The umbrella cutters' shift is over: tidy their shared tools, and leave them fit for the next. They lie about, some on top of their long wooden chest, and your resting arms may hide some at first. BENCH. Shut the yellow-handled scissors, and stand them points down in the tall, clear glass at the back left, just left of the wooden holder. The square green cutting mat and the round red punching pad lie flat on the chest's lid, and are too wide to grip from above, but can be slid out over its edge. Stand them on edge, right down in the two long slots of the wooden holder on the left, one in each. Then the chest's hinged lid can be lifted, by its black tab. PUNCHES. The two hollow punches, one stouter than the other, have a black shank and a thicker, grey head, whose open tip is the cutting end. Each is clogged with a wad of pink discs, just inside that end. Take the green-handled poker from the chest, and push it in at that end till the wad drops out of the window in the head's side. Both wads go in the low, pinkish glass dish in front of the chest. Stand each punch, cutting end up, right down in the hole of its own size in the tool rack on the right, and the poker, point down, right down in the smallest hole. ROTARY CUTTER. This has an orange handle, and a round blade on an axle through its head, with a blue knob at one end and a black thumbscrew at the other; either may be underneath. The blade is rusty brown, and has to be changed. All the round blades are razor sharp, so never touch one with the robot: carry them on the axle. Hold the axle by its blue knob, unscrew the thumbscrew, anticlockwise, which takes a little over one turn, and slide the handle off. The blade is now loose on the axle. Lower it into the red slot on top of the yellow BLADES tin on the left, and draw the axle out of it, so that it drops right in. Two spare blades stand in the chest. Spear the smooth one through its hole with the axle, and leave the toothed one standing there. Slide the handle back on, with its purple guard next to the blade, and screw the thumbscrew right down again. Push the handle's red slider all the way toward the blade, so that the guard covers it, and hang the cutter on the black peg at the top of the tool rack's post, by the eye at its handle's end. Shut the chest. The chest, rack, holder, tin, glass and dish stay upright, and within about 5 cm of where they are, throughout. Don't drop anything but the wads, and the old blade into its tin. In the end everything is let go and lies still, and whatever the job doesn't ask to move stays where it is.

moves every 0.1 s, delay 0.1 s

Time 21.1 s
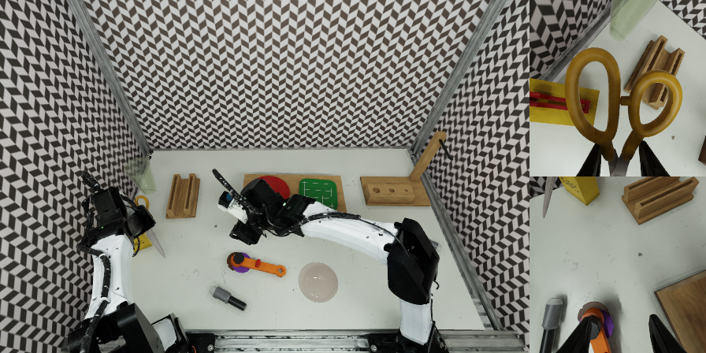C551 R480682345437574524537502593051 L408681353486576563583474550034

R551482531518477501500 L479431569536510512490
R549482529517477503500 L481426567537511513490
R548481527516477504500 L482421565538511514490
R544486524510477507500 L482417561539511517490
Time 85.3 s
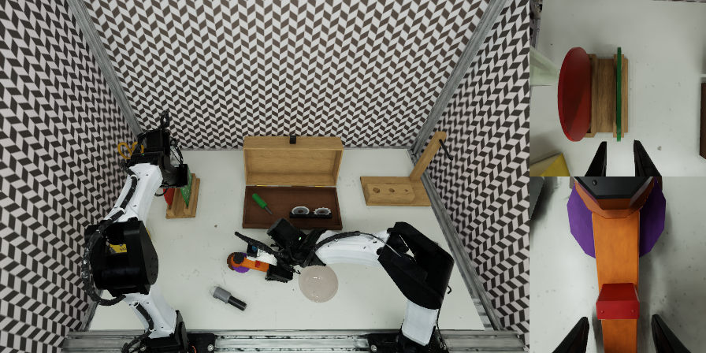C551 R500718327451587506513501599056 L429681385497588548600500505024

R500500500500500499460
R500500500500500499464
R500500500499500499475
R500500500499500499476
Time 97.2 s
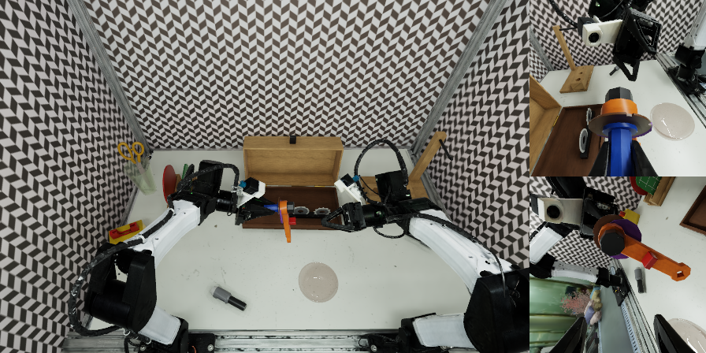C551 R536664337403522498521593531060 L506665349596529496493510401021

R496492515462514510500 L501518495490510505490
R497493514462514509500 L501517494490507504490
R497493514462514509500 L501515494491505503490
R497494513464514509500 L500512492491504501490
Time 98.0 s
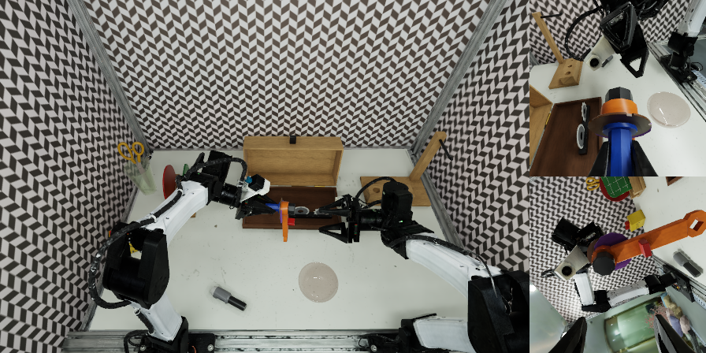C551 R535666340401511509506590456060 L506667350593535489486509401021

R495497514484511503500 L501509493491502499490
R493498513490510502500 L500508494492502499490
R491500512494508501500 L500505494493502499490
R488502512498507501500 L501500495496501498490
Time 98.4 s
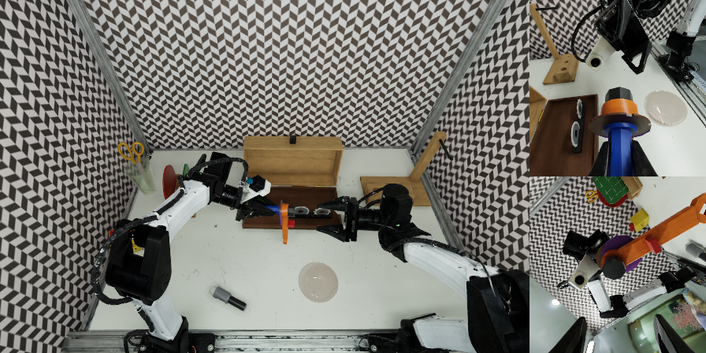C551 R533665342401510514500580440060 L506671349592536487485502401021

R486504511499506500500 L501497496498501497490
R485506511500505500500 L501496498
R486506511500505499500 L500498498
R490504511501505500500
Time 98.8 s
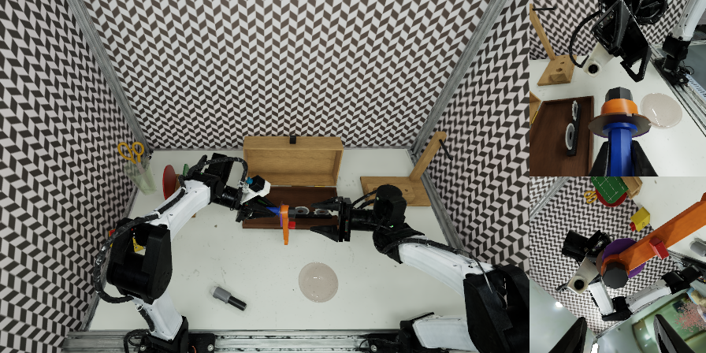C551 R529666342401510513499578438060 L506670348593533485484501401021

R492503510502504500500
R495501511503504500500
R496501510503504500500
R497500510503505500500
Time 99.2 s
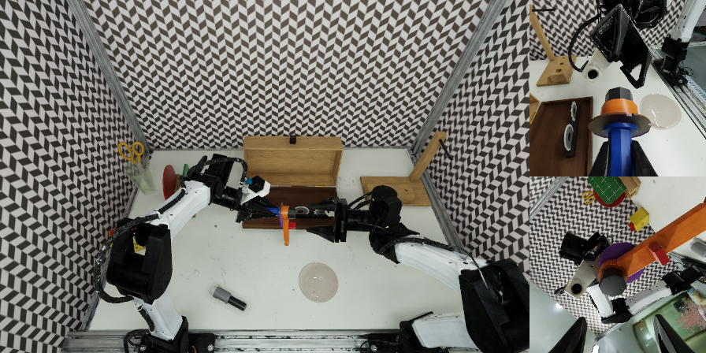C551 R528666342401510513500578437060 L506670348593533485484500401021

R498500510503505500500
R498500509502504499500
R498501509502504499500
R498501508502503499500
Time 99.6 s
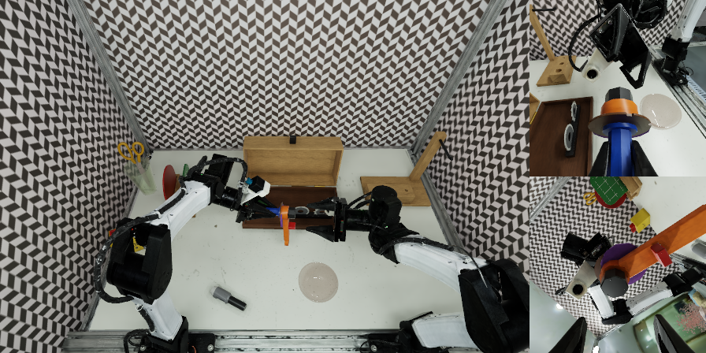C551 R527666343402510514499578438060 L506670348593533485484500401021

R499499506502502500500
R499497504503502500500
R499495502503501501500
R499496501
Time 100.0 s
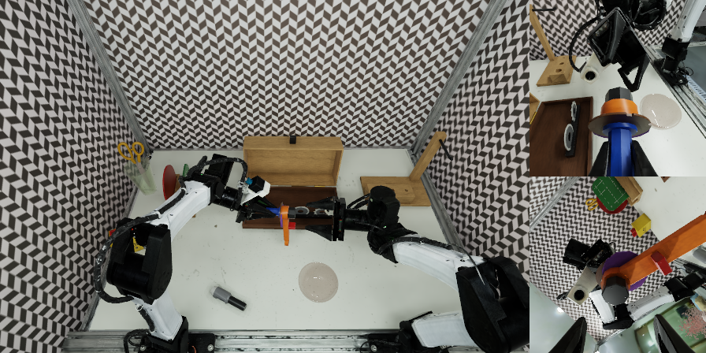C551 R527667344402511517497579438060 L506670348593533485484500401021

R500497500
hold
hold
hold
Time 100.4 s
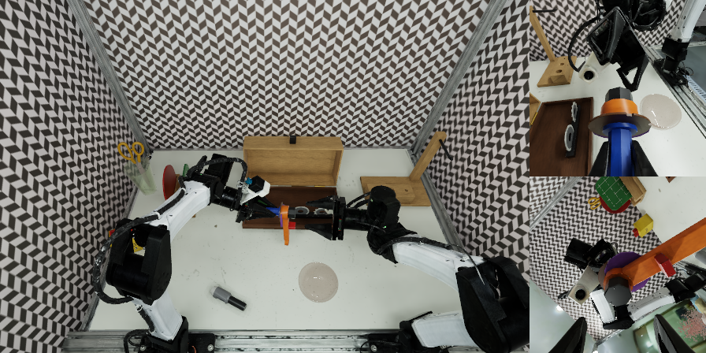C551 R527666344402510518497580440060 L506670348593533485484501401021

hold
R497498502502500500508
R494497505504500500508
R487499506505500500505
R482503507505499500500
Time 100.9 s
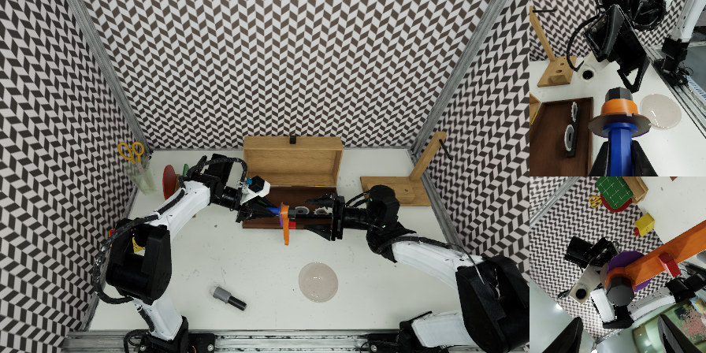C551 R525665345402509517497581442068 L506670348593533485484501401021

R481505506503499500500
R483504506
R486501505
R487500504
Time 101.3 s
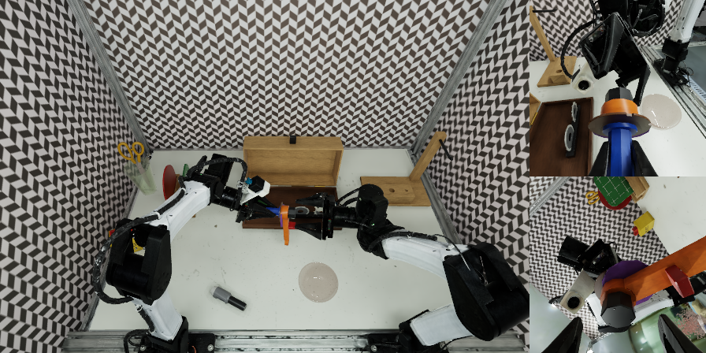C551 R519667346401509515499582443068 L506670348593533485484501401021

R490501503
R493502503500501500500
R496502503
R498502503
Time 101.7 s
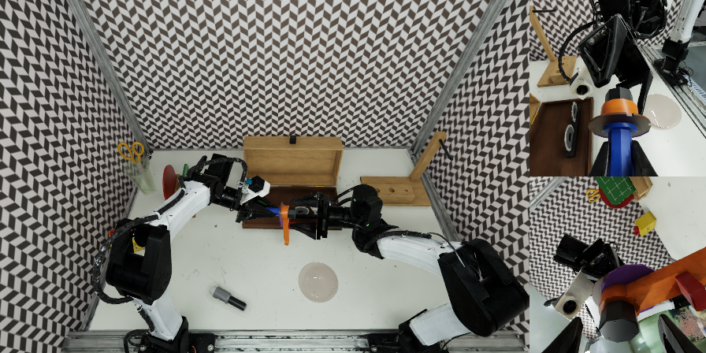C551 R516667346401508515499583444068 L506670348593533485484501401021

R499502502
R499502502
R499502502
R500502501
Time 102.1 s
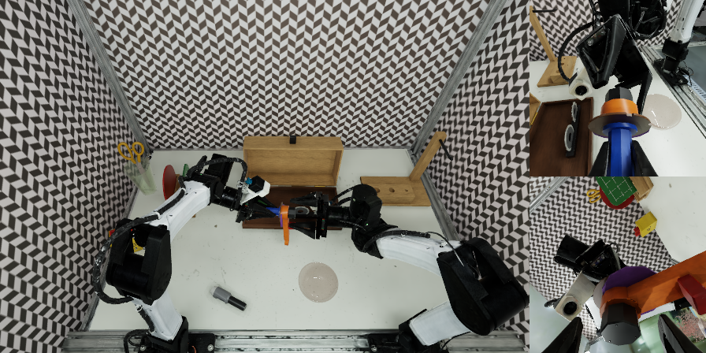C551 R516667346402508515498583444068 L506670348593533485484501401021

hold
hold
hold
R500500500500500499460
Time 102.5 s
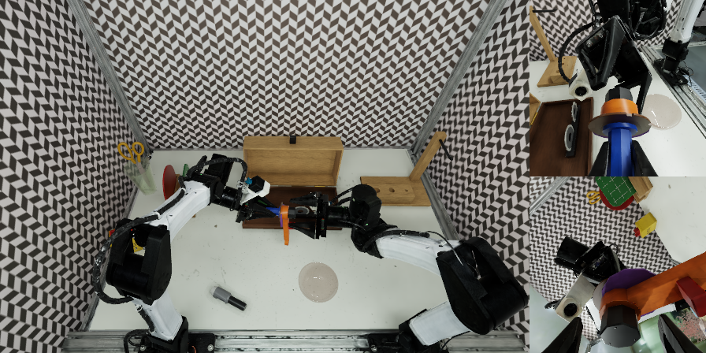C551 R516667347402508515498583444068 L506670348593533485484501401021

R500500500500500499460
R500501500500500500460
R500500500500500500469
R500500500501500500470
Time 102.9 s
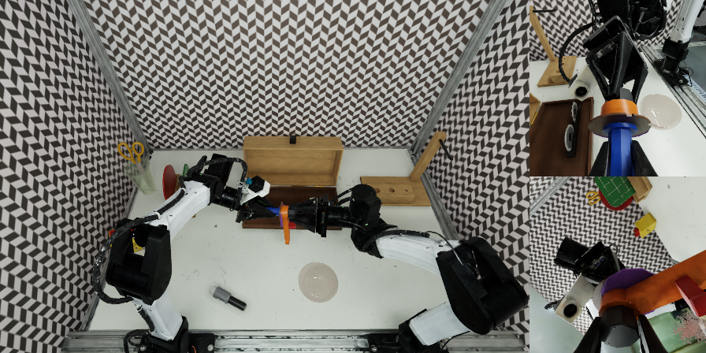C551 R516667347402509515498582443031 L506670348593533485484501401021

R500500500501500500470
R500500500500500500470
R501500500523498496490
R501500500546496492490
R502500500565495489490
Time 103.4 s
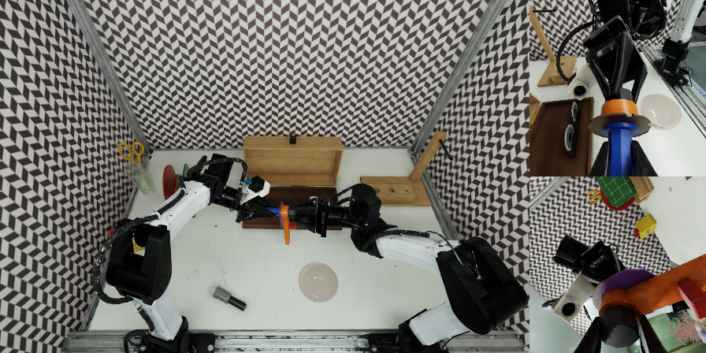C551 R516667347402509515501590457031 L506670348593533485484501401021

R502500501574494488490
R502499501579494487490
R503499501582494487490
R503499501583494487490
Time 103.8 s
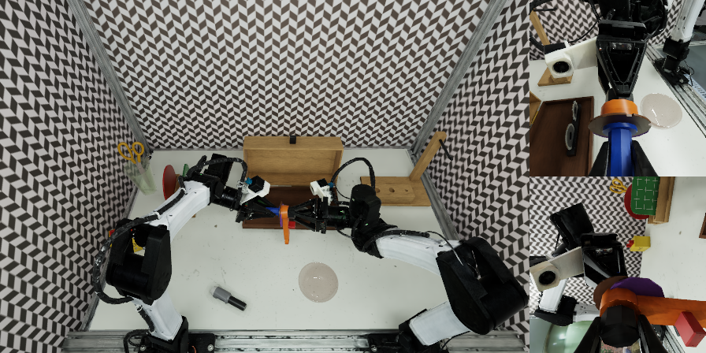C551 R516668347402509516512598517031 L506670348593533485484501401021

R503498501583493487490
R503498501584493487490
R503498500584493487490
R503498500584493487490
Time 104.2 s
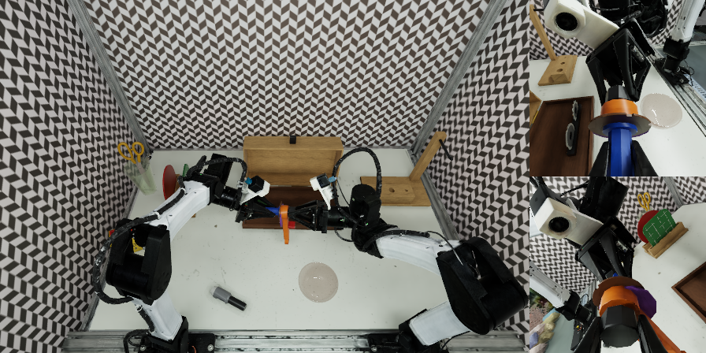C551 R516668347402509516518546587031 L506670349593533486484501401021

R503498500584493487490
R503498500584493487490
R503498499584493487490
R503497499584493487490
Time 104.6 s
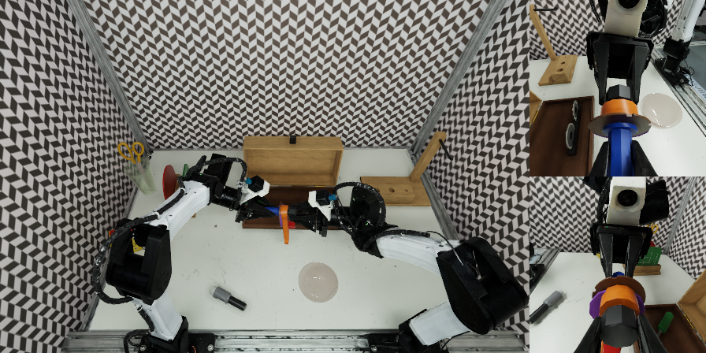C551 R517668347402509516514477596031 L506670349593533486484501401021

R503497499584493487490
R503498499583493487490
R503497498583493487490
R503498498583493487490
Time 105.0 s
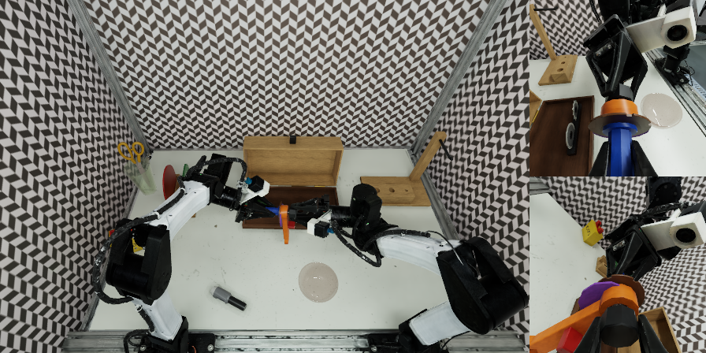C551 R517668347402509516498409542031 L506670349593533486485501401021

R503498498583493487490
R502498498560494491490
R502498498538496494490
R502498498519498497490
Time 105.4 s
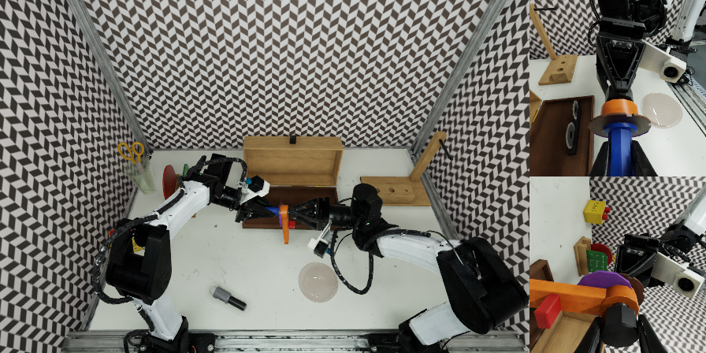C551 R517668347402509516488402483031 L506670349593533486485501401021

R502498498509499499490
R502498498504499500490
R502498498
R502498498
